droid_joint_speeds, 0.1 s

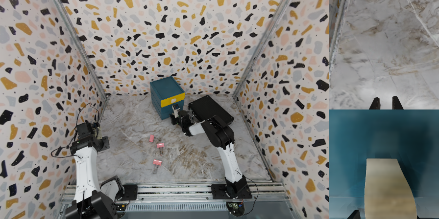R joints 31 133 70 39 5 3, 513 -16 47, 83 39 -39, 42 -91 0, 47. L joints 26 57 48 -56 5 11, 214 398 163, 44 12 -89, 26 -97 0, 11. Camera -123 51 877, 64 0 -77, -1 -100 -1

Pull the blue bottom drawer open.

[0.01, 0.00, -0.02, 0.06, 0.01, -0.06, 0.99, 0.00, 0.00, 0.00, 0.00, 0.00, 0.00, 0.88]
